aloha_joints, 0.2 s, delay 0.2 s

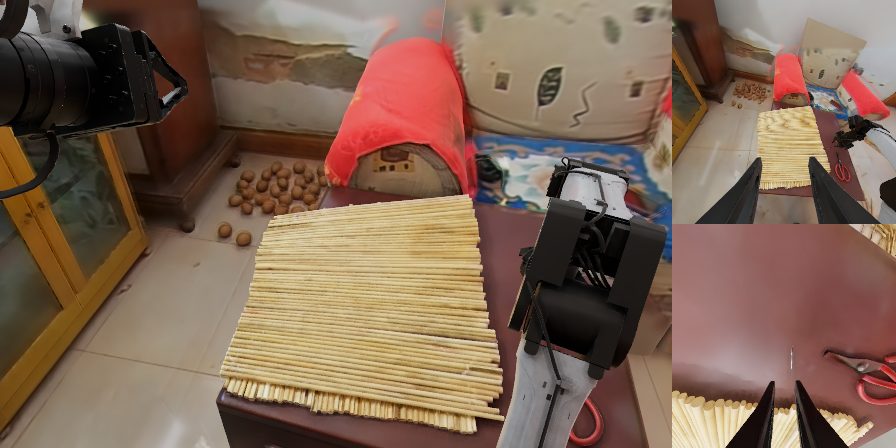R joints -18 138 120 -71 0 53, 453 -325 50, 4 -2 -100, -94 -33 -3, 23. L joints -8 62 103 -67 1 -17, 258 142 462, 89 -14 -44, -2 -96 26, 50. Camera -97 -87 631, 76 14 -63, 18 -98 0
[-0.137, 1.079, 1.798, -1.170, 0.020, -0.290, 0.52, -0.306, 2.401, 2.100, -1.232, 0.007, 0.920, 0.24]

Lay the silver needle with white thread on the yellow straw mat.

[-0.137, 1.079, 1.798, -1.170, 0.020, -0.290, 0.53, -0.312, 2.436, 2.116, -1.268, -0.003, 0.920, 0.23]
